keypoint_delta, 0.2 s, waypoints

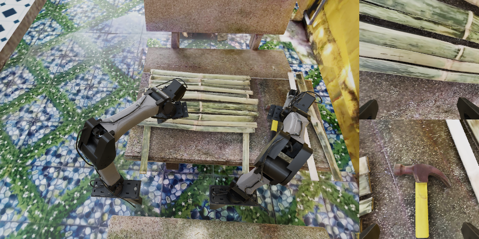R 488 815 458, 26 81 52, 93 -8 -35, 91. L -16 793 437, 21 95 25, 96 -25 12, 91. Camera 930, 1 88 47, 100 -1 0

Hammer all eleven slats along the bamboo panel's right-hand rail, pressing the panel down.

done
